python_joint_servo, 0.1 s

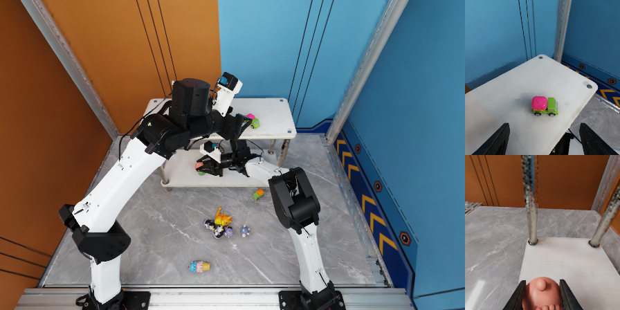R joints 25 130 95 5 -62 -30, 439 71 143, -1 97 -24, 100 2 4, 35. L joints -43 116 142 -46 3 0, 407 -79 419, 65 -66 -36, -71 -71 1, 73. Camera -54 -63 796, 64 0 -77, 0 -100 -1
right.servo_j([0.445, 2.272, 1.661, 0.088, -1.076, -0.519])
right.gripper.move(0.035)
left.servo_j([-0.745, 2.031, 2.471, -0.808, 0.045, 0.002])
left.gripper.move(0.073)

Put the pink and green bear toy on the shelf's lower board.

right.servo_j([0.462, 2.405, 1.839, 0.066, -1.037, -0.470])
right.gripper.move(0.028)
left.gripper.move(0.074)
